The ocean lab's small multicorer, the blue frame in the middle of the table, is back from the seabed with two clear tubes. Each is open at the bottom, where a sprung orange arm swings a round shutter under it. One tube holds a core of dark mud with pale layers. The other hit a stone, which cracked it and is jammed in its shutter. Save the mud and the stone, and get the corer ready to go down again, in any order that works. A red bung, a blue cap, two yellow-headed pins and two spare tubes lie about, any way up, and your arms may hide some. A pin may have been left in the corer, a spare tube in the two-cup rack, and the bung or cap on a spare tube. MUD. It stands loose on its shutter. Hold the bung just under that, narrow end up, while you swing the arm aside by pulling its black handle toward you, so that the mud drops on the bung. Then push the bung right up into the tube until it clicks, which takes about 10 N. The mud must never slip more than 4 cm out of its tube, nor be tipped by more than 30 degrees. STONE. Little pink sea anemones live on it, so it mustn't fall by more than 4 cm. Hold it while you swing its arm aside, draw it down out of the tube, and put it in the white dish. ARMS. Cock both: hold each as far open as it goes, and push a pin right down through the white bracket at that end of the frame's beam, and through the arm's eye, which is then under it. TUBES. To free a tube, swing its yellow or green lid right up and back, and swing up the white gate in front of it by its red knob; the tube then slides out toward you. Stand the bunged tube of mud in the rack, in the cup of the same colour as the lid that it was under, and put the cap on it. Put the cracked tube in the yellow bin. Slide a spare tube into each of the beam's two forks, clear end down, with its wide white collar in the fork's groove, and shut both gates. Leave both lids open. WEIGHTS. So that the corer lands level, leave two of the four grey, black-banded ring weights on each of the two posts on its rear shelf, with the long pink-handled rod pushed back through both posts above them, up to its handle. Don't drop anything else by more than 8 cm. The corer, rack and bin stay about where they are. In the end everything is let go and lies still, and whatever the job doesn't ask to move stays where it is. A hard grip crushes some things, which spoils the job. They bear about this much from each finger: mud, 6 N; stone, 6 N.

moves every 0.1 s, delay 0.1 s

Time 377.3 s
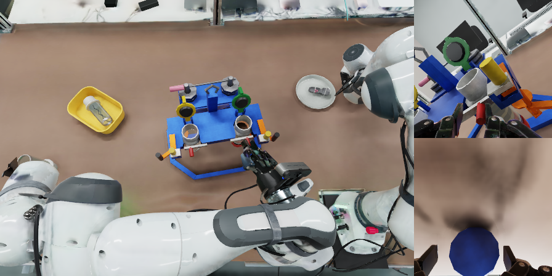C571 R698728384571571499503499600085e614599311 L532665303465524590577562513030e447601241

R501501505 L479478497
R501501504 L474480496
R501502503 L470484494
R501502502 L468486493
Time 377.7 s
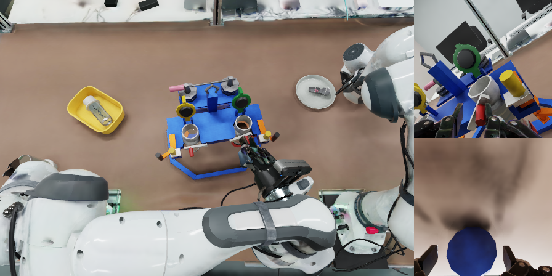C571 R698728385570571499502499600085e614599311 L529659303465526590578562512030e442595242

R502501502 L474490494
R501501502 L475493493
R501501502 L477495493
R501501502 L478497493
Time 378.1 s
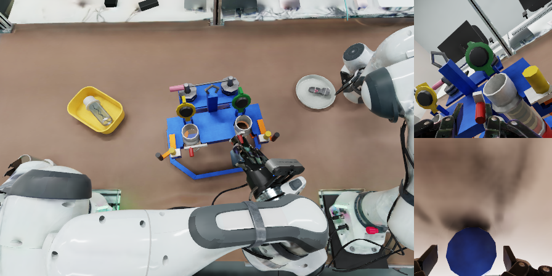C571 R698728385570571499502499600085e615599311 L523656302465525590577563512030e438590242

R501501502 L483497494
R501501502 L484498494
L486498494
L486498494
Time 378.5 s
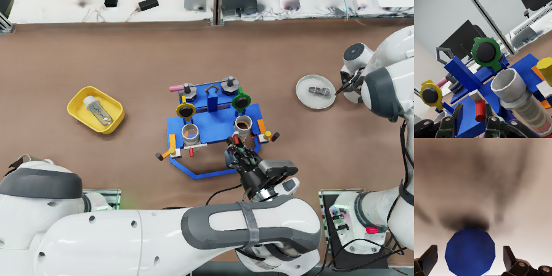C571 R698728385570571499502499600085e615600311 L519656302465525590576564512030e436588242

L485498494
L485498494
L488498494
L491498494
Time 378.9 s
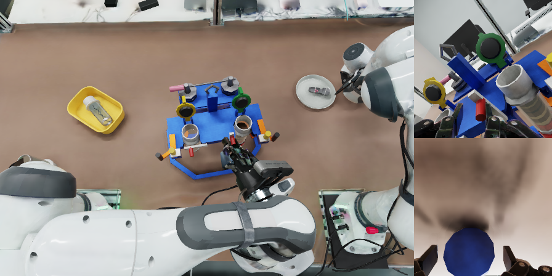C571 R698728385570571499502499600085e615600311 L516656302464525590576564512030e434586242

L494497495
L496497495
L497497496
L498497496
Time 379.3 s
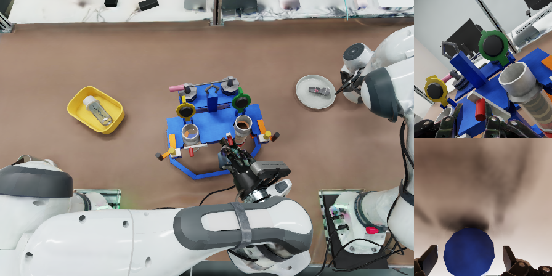C571 R698728385570571499502499600085e615600311 L515657301464525590576563513030e433585242

L498497496
L498497497
L498497498
L497498500
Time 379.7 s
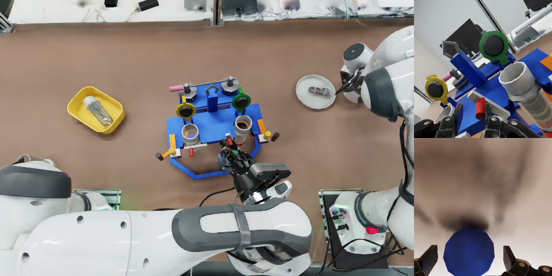C571 R698728385570571499502499600085e615600311 L515656300465525590577562512030e433585242

L497498500
L497498500
L497498500
L497498500
L498498500
L498498500
L498498500
L498498500
L498498500
L498498501
L499498501
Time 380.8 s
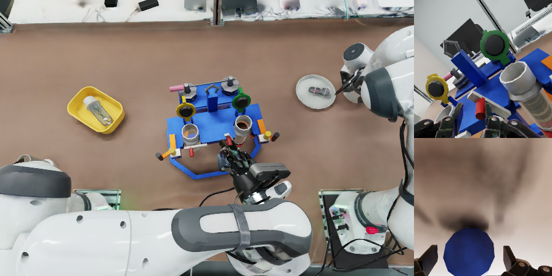C571 R698728385570571499502499600085e615600311 L515656300465525590577562513030e433585242

L499498501
L499497501
L507499490
L515500480
L516501469498501506500
L517503462496503512500
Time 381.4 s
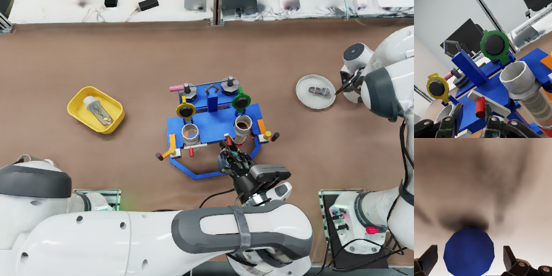C571 R698728385570571499502499600085e615600311 L516656298465525590577562512030e433585242

L514507464494505519500
L512513470493506523500
L511518478492507525500
L510521483492507526500
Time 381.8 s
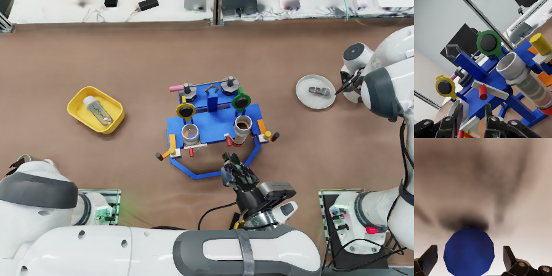C571 R698728385570571499502499600085e615600311 L516655288467523591565576504030e434587239

L511521486492507527500
L511519486492507527500
L512518486493507527540
L513517486493507527540
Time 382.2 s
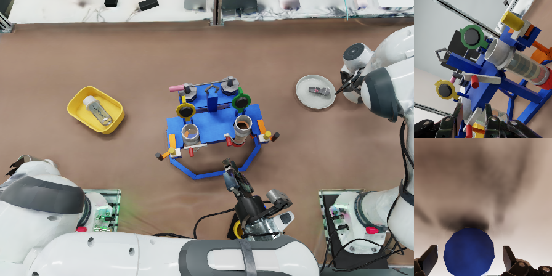C571 R698728385570571499502499600085e615600311 L516658284467522592543590494031e435588238

L515517487494508527539
L516517488494508527526
L516517489494508527514
L516517490494508527500
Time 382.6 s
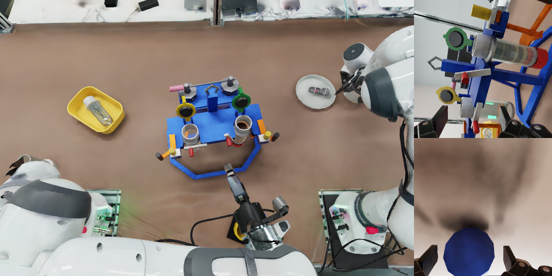C571 R698728385570571499502499600085e615600311 L516661281469520593518597485070e437590237

L517517492494508527500
L517517493494508527500
L517517494494508527500
L517517495494508527500
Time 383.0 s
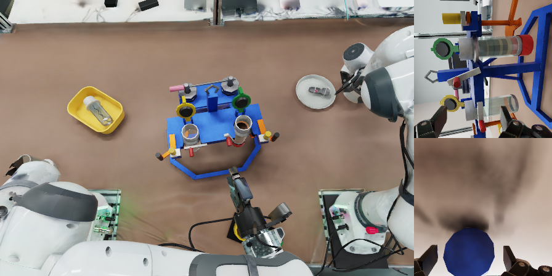C571 R698728385570571499502499600085e615600311 L517663279471518594492597478070e438592236

L517517496494507527500
L517518497494507528500
L518518499494507528500
L518519500494507527500
